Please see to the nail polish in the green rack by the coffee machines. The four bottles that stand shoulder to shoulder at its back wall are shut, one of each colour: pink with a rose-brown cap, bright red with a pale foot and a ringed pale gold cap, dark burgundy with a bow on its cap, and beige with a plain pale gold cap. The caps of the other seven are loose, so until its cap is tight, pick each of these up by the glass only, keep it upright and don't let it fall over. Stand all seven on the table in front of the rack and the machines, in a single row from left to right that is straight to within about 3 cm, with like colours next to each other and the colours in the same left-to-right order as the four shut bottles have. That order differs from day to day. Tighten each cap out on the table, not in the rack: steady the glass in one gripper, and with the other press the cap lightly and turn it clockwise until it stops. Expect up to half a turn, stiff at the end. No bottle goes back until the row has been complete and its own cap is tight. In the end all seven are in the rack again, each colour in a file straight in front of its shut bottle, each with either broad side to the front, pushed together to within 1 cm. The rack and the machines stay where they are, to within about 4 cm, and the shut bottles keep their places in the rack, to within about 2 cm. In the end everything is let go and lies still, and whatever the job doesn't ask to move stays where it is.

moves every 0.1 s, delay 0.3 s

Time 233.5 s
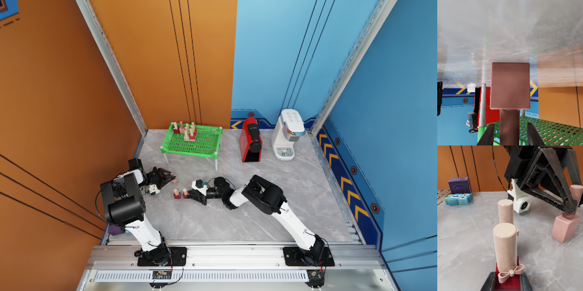C550 R456714349401512501501503600022 L438707373566558548441500581030

L497492495
L493482492
L489470490501502501500
L487458490504504503500
L491459493517516512500
L497468492526527520500
L503479492532536527500
L503483493536540531500
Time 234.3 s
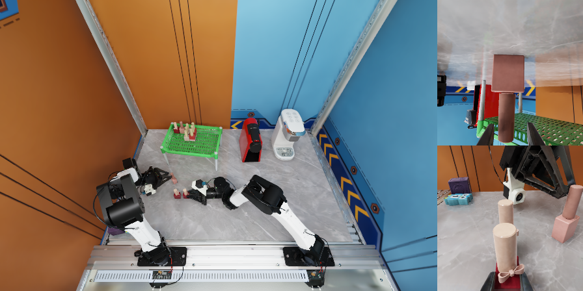C550 R456714349401512501501503600022 L433702372566558548441500581030

L502485495539541534500
L500486496541542536500
L500487497541543537500
L499484498542543538500
L499483500543544538500
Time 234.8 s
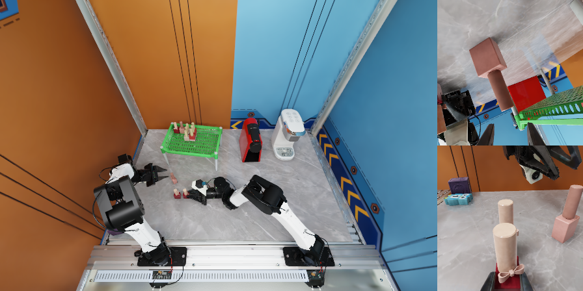C550 R456714349401512501501503600022 L432697370567560544482456588030

L499484499543545538500
L499488500542547537500
L500491501542548536500
L500492501541549536500
L500494502540550536500
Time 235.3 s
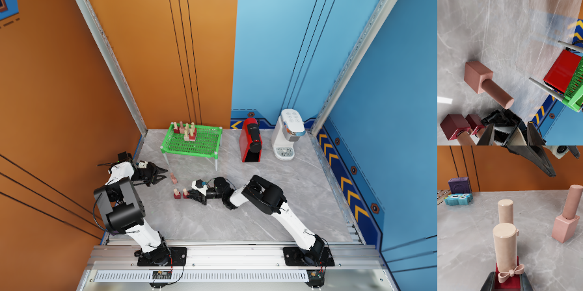C550 R456714349401512501501503600022 L432695369564565541537427558030

L500496502539550536500
L500497502539551535500
L499498502539551535500
L499498502539551535500
L499497503535546532500
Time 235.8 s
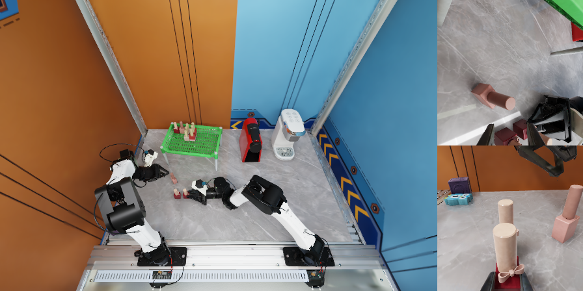C550 R456714349401512501501503600022 L433696368560571537579441484030

L499496503532541529500
L499494503523529521500
L499492503516518515500
L500491502511510509500
L500491501508507507500
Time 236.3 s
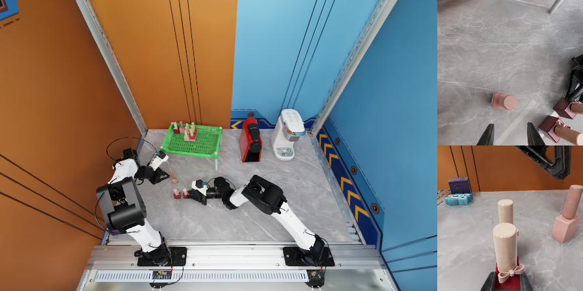C550 R456714349401512501501503600022 L433698367555576534568483428030

L501491501506505505500
L501491501505504505500
L501492501504502504500
L501495501503501502500
L500498500
